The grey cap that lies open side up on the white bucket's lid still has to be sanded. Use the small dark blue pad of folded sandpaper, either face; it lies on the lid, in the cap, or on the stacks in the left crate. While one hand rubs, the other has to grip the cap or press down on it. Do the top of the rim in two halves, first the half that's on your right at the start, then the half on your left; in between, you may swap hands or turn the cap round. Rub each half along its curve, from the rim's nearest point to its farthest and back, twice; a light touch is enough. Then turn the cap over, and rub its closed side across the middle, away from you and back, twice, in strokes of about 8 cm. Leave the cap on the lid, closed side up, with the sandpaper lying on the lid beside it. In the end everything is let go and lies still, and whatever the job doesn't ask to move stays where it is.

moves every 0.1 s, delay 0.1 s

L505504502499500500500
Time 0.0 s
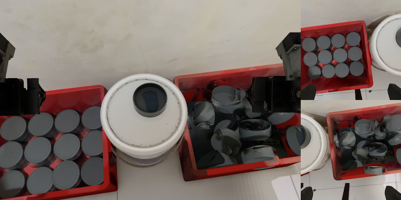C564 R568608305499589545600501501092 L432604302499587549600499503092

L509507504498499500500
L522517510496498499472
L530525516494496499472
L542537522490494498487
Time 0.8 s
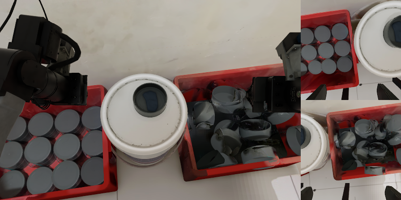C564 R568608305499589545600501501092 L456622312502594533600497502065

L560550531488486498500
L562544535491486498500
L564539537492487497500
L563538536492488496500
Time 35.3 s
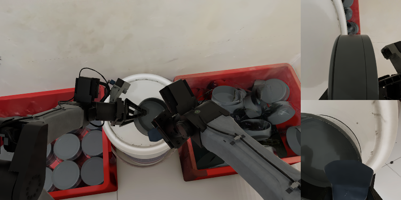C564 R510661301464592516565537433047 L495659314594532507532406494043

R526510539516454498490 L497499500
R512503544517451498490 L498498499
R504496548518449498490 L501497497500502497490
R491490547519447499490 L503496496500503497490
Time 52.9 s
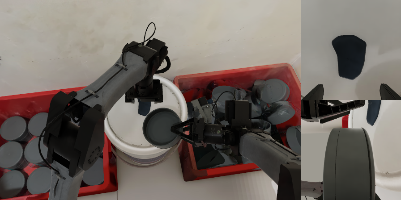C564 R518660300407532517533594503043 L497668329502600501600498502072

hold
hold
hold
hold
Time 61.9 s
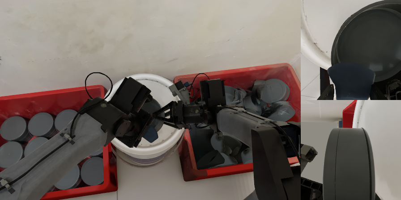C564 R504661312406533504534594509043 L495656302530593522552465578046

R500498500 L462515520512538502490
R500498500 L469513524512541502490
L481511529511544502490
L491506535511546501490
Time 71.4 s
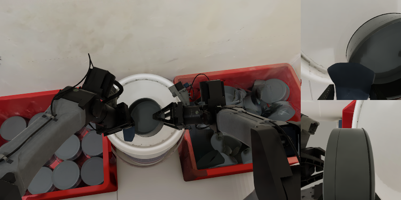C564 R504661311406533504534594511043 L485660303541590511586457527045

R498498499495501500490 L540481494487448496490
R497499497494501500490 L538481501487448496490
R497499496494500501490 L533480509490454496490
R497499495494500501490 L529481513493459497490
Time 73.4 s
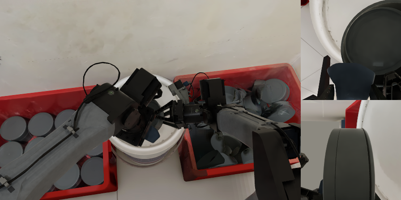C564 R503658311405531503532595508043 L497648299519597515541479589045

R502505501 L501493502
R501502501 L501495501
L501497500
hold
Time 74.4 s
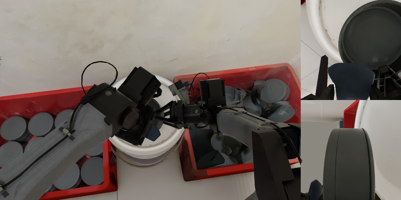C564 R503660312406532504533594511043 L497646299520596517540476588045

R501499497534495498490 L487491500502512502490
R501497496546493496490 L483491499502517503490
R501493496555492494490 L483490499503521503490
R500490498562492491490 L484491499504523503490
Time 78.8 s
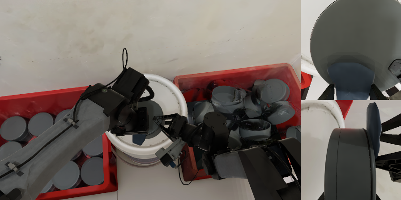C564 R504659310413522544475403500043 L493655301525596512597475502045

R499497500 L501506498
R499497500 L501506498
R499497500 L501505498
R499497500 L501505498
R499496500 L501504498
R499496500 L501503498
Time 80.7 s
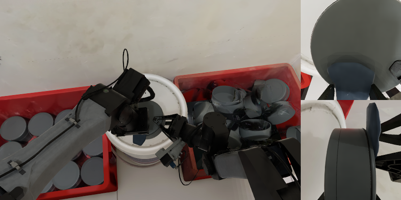C564 R504659309413523545475403500043 L493656301525596510597475504045

R499497500 L499500515477507494490
R499497500 L500499524482507493490
R499497500 L500498531490506493490
R497496498503497500490 L499499534497504495490
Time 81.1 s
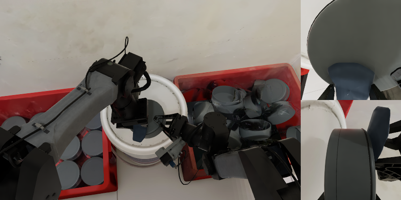C564 R505660310414523546475403503043 L494656304528595485596473507045

R496496496504496500490 L498500537501503497490
R496497496504496500490 L498500537503503498490
R496497496503496500490 L498500537504503498490
R497499497503497499490 L498501536504502498490
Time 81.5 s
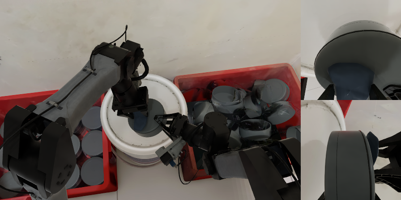C564 R505659310414522546476403503043 L494656313530594482595471507045

R497499497503497499490 L497503534503502499490
R498499498503498499490 L497503528502502499490
R498499498502498499490 L498503524503502499490
L498502512501502499490
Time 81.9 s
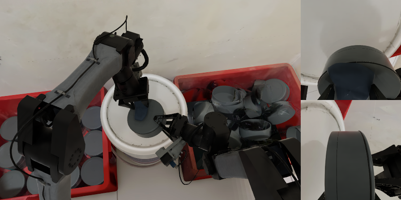C564 R504659310413522545477403502043 L494656320531594482595470507045

L500501504500503499490
R500499502 L500498494
R500499503 L500497487500503499490
R500499503 L500496478499503499490
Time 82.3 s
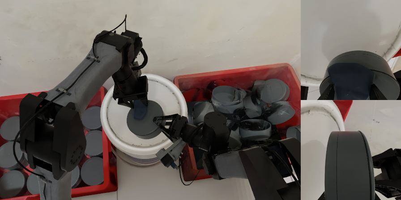C564 R504659309412522543476403502043 L493657321530594482595471507045

R501498505502503499490 L501494471498503498490
R503499507502504499490 L504494466498503498490
R505499509502506499490 L507494462497503497490
R507500512502507499490 L510495458498502497490
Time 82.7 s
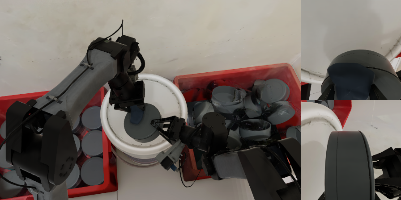C564 R502659306410521538477403501043 L491656316529595485596472505045

R507501512501507498490 L511498457499501497490
R507502511500507498490 L509502459505498497490
R506502509500506499490 L507504463512495497490
R504499506499504500490 L502501472509495498490
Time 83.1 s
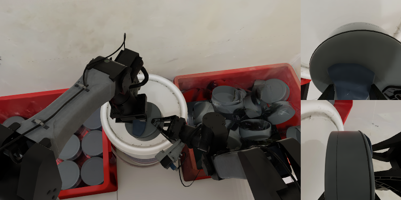C564 R503659308412522541475403497043 L493656307530595495595470502045

R502500504496503502490 L499501480503496500490
R502503502493503502490 L497503496490500501490
R502504501492502502490 L496503505481503501490
R501504500493502502490 L498501518481505500490
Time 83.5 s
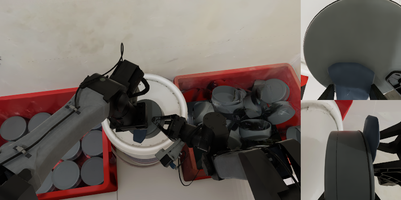C564 R503658309412521544474404495043 L494655303530595499595470503045

R501502500496500502490 L499500526486505497490
R499500498 L498499531494503497490
R496499495500496501490 L495500534
R494499492501494501490 L494501536503501500490
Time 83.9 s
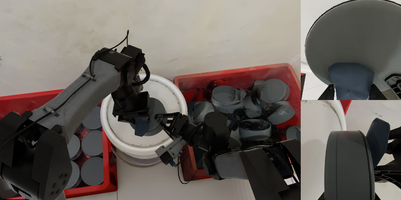C564 R505659312416523549475403502043 L495655308532593480595469506045

R493500490501493501490 L493502538505501501490
R493500490501493501490 L494503537505501501490
R493501490500493500490 L494505536505501501490
R493502490500494500490 L494505530504502501490
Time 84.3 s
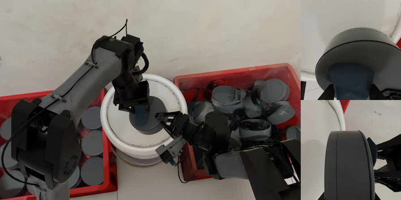C564 R505658312416522549476403502043 L495655317532593481595469507045

R494501492501494500490 L494505524503502501490
R495500494501496500490 L496503514502502501490
R496501495501497499490 L498502504500503500490
R498501497 L499500494499503500490
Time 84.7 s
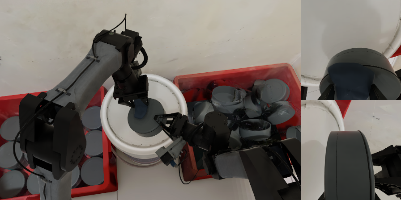C564 R504658310414521545477403502043 L494656321531593482595470507045

R499501499 L500499487499503499490
L500498478498504499490
R501499502503501499490 L502494472497504498490
R503499505503503499490 L505494468497504497490
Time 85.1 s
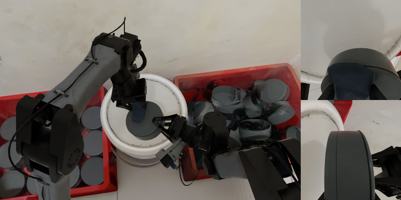C564 R503659308411522541477403502043 L492657318528594481596473507045

R505500508503505498490 L508495464496504496490
R506501510502507498490 L511497459498503496490
R507501511501507498490 L511499456499502497490
R507502511501507498490 L511501457506499497490
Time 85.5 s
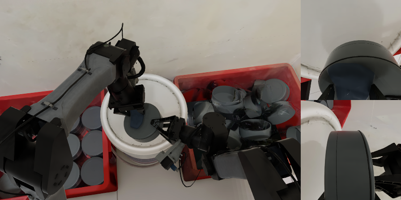C564 R502658306410521538477403499043 L491656313529595485596472505045

R507502511500507499490 L509503462514496497490
R507501510499507500490 L504497469513494499490
R506502508495507501490 L499492476509494502490
R505505505491506501490 L495488487504495504490
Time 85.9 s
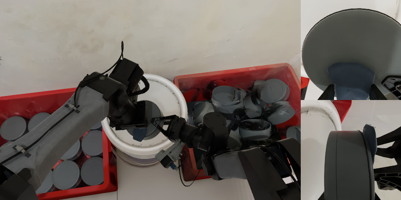C564 R502657308411519541475404491043 L494655303531595504595469500045

R504506503491504502490 L491480496504496505490
R503505501493503501490 L491475500504497504490
R502506499495502500490 L492470505507498503490
R503506499497501499490 L495471509508498501490
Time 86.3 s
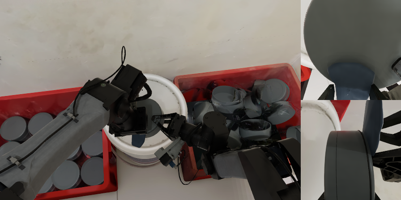C564 R502657309412519543477403496043 L493654299527596503596473504045

R502508498497501498490 L497474510509499500490
R502509497 L497475510509499499490
R502508497 L498475510509499499490
R502508497 L498475510508499499490
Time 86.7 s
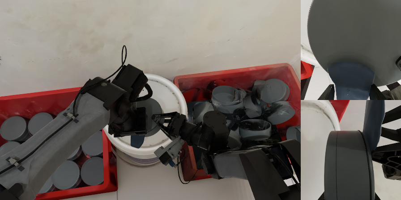C564 R503656310412519544478403498043 L492654298524597503597476504045

R502507496 L498475510508499498490
R501506496 L499477510508499498490
R501506497 L498484507506499499490
R501505497 L498493504
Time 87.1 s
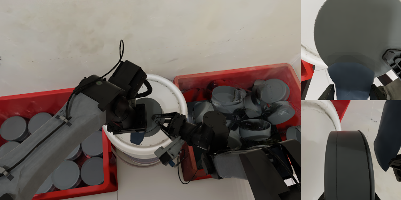C564 R503657310413520544477403498043 L492648300525596509597474503045

R501505497 L498500501
R501504497 L498501501
R501502498
hold
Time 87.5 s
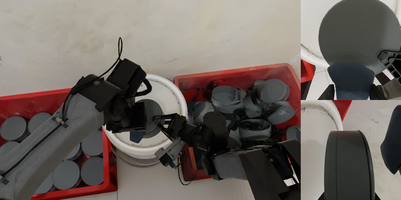C564 R503658309413521544476403499043 L492647300525596511597475503045

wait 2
L493500502499501501490
L485499504498501503490
R502502504499501500490 L471504515497501507490
R504503508497504500490 L461511524496502510490
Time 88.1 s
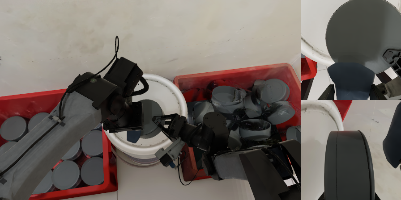C564 R503658309413521544476403499043 L489646301523597509597477504045

R509505519494509500490 L463530534495503512490
R514507528491513499490 L469546537494504514490
R516508535490516499490 L482557538494505513490
R515507537491516499490 L490561539496505511490
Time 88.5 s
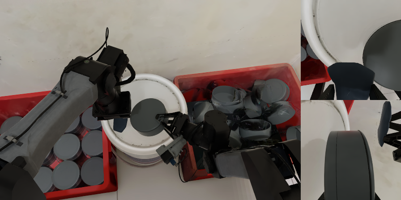C564 R507661313417527549474404508043 L478654311512599504599488506045

R510509529493512500490 L495556532497504509490
R507510521496509501490 L497551524497503507490
R502509514496505499527 L497540514498502505490
R499507511496504498527 L497532508499501503490
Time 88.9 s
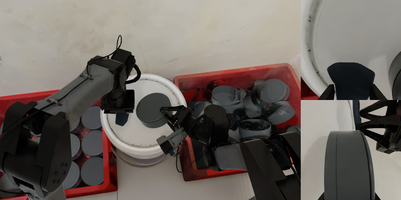C564 R510664320423531556474405517044 L478671322504600501600496503045

R497507509495503495523 L497523502
R494505509496501494500 L496521497497501502490
R493501509497501492500 L495520494496501502522
R491496509499500492500 L495519493495501502522
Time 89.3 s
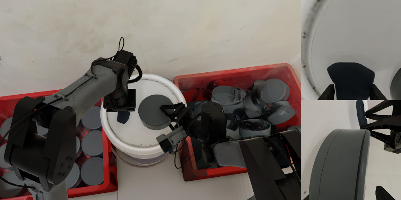C564 R511669320427540555470409528069 L478674325504600504600496503045

R494496506499499491500 L495513492496501502518
R497495505499499491500 L494508492496501502500
R501494502500499492500 L489493489498500502500
R504494500500499492500 L484478487501500502500
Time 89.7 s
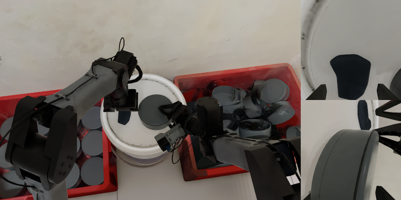C564 R511671320432552551461415535069 L478675324503600503600497503065

R506492498500499493500 L474460483509500502526
R508489498501499494500 L465449479516501501526
R512480496502501498500 L459447473518501502513
R516471496502504502500 L457451474518501502500
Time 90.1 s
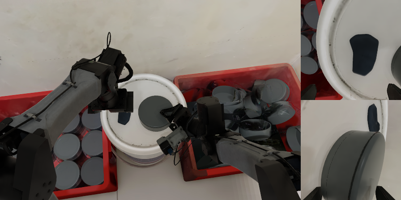C564 R514671317435560547455420539069 L470660319503599514600496504091

R521456491500508508523 L462463476515502503500
R523451482496511513523 L468473479512502503500
R521450480495512516511 L480489485506503503500
R518453481494512518500 L488501490501503503500
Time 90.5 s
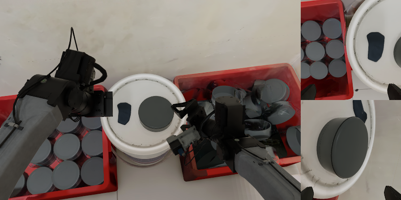C564 R523658313438557554463418544091 L459644313503594534600495504091

R510469486494508515500 L494510493498502503500
R503480492495504511500 L496513493497502502500
R498491496496501507500 L496512494497501502500
R497493499497500505500 L497511494497501501500
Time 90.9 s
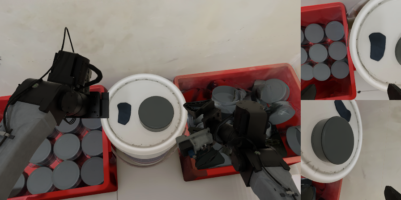C564 R528649309438552558477416550091 L458642312502593536600497502091

R496493500499500504500 L497510495
R497493501500499503500 L497508496
R497493501500499503500 L499505498
R497494501500499503500 L500503499
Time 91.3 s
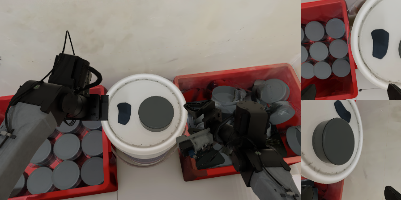C564 R528649309437552558479417552091 L457645311502594534600498502091

R497494501
R498494502
R499495502
R499497502
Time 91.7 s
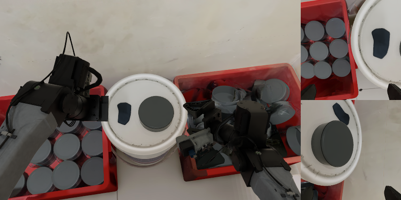C564 R527648309436551557481417552091 L457645311502594534600498502091

hold
hold
hold
hold
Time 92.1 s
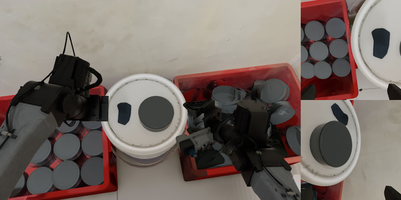C564 R527647309435550557481417552091 L457645311502594534600498502091

hold
hold
hold
hold
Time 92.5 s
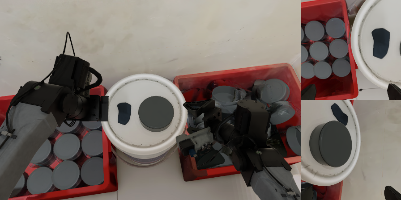C564 R527647309435550557481416552091 L457645311502594534600498502091

hold
hold
hold
hold
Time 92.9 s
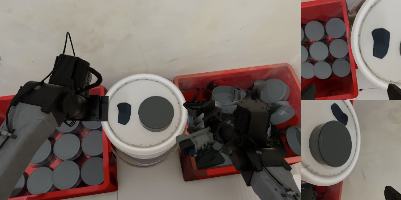C564 R527647309435550557481416552091 L457645311502594534600498502091

done
